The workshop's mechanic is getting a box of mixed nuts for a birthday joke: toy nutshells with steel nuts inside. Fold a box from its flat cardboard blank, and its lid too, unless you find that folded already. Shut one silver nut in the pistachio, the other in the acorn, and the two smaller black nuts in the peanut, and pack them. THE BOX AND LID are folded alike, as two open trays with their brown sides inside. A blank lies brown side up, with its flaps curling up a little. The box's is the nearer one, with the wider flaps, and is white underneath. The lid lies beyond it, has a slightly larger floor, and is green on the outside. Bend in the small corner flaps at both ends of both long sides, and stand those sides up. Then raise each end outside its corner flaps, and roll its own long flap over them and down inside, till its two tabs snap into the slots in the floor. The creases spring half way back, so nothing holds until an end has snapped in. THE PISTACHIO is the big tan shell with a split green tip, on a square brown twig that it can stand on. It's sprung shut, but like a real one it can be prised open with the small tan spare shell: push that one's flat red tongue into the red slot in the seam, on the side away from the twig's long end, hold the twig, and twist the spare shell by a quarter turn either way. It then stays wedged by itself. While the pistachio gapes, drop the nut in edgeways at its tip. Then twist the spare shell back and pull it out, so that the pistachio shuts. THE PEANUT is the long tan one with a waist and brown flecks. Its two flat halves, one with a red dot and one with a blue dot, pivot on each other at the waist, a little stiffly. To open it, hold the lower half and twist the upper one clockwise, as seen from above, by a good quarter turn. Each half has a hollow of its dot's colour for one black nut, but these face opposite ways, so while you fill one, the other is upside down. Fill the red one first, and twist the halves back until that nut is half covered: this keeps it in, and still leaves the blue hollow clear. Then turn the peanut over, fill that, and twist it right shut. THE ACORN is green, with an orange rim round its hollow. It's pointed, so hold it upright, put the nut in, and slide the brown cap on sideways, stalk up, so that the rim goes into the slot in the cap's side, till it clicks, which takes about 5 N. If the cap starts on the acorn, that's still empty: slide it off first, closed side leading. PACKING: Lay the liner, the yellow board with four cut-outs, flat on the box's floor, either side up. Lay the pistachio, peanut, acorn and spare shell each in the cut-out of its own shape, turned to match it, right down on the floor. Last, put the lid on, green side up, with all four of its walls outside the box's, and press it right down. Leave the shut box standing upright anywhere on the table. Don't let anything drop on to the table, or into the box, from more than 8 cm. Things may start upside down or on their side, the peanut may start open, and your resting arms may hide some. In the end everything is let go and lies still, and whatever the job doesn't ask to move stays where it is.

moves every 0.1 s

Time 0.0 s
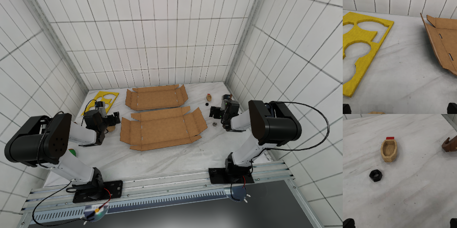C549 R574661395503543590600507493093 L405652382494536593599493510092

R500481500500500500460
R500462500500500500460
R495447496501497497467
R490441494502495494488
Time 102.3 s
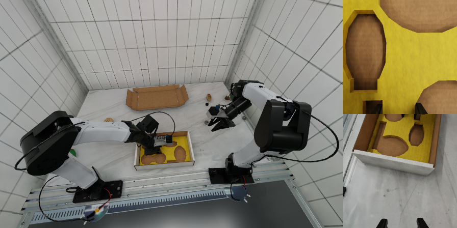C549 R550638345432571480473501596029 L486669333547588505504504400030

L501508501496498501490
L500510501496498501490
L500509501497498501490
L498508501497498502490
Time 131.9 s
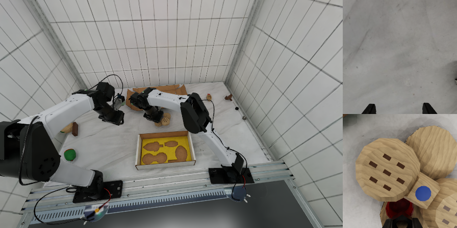C549 R476664374518593532591496459019 L427644361507595530595503468044

R499490504503500502490 L508487502505504495500
R500490503503500501490 L508487502505504495500
R500489503503500501490 L508486502505504495500
R500489503503500501490 L508487502505504495500
R500489503503500501490 L508487502505504495500
R500489503503500501490 L508487502505504495500
R500489504503500501490 L508486502505504495500
R500490503503500501490 L508486502505504495500
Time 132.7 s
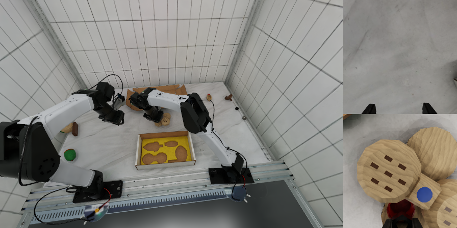C549 R476664374518593532591496459020 L427644361509595530594502467044

R500490503 L506488502505504496500
R500490503 L505490502504503496500
R500490503 L505490502504503497500
R500490502 L505491502504502497500
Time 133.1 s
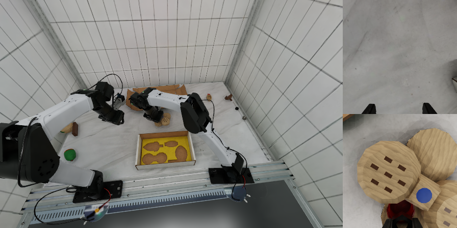C549 R476664374519593533591496459020 L427643361510595531594501466044

R499490502 L505491502504502497500
R499490502 L505490502504502497500
R499490502 L505491503504502497500
R500490502 L505491503504502497500
R500490502 L505491502504502497500
R500491502 L505491502504502497500
R499491502 L505491503504502497500
R499491502 L505491503504502497500
R499491502 L505491503504502497500
R499491502 L505491503504502497500
R499491502 L505491503504502497500
R499491501 L504492503503502497500
R499491501 L503494502502502498500
R499491501 L502496502
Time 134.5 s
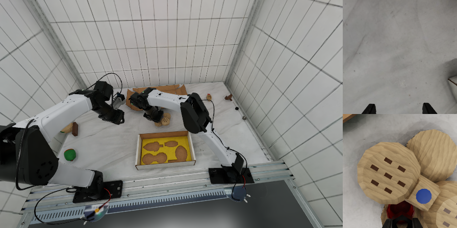C549 R476664375519593533591496459020 L428642361512594533594500465044

R499491502 L501497502
R499491501 L501497502
R499491501 L501497502
R499491501 L500497502
R499491501 L500497502
R499492501 L500497502
R499492501 L500497502
R499493501 L500497502
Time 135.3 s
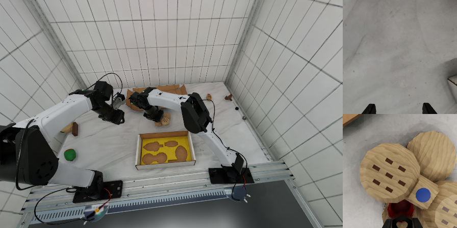C549 R476663375518592533591497459020 L428642361513594533594500465044

R499495501 L500497502
R500496501 L500497502
R500496501 L501497502
R500496501 L501497502
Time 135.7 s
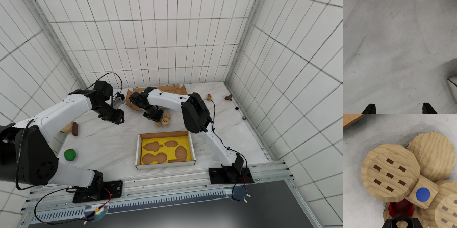C549 R476662375518592534591497459020 L428641361513593533593500465044

R500497500
R500498500
R500498500
R500498500
hold
hold
hold
R500498501
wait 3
R501500503
R502501506
R502503505
R502505505
